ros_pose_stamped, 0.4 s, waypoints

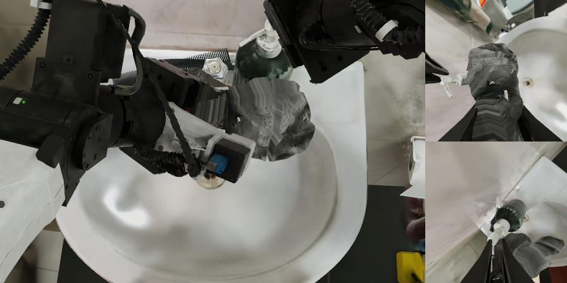R 392 -55 185, 43 16 -89, -83 -32 -46, 15. L 328 45 143, 13 -68 -72, -69 46 -55, 50. Camera 148 77 663, 27 -6 -96, -21 -98 0
right_pose: {position: {x: 0.3923, y: -0.0553, z: 0.1851}, orientation: {x: -0.802, y: 0.548, z: -0.137, w: 0.196}}
right_gripper: {position: 0.0155}
left_pose: {position: {x: 0.3279, y: 0.0451, z: 0.1429}, orientation: {x: 0.372, y: -0.850, z: 0.363, w: 0.084}}
left_gripper: {position: 0.0504}

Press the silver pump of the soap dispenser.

right_pose: {position: {x: 0.3866, y: -0.0581, z: 0.1840}, orientation: {x: -0.808, y: 0.548, z: -0.126, w: 0.177}}
right_gripper: {position: 0.0153}
left_pose: {position: {x: 0.3278, y: 0.0451, z: 0.1427}, orientation: {x: 0.372, y: -0.850, z: 0.364, w: 0.085}}
left_gripper: {position: 0.0127}
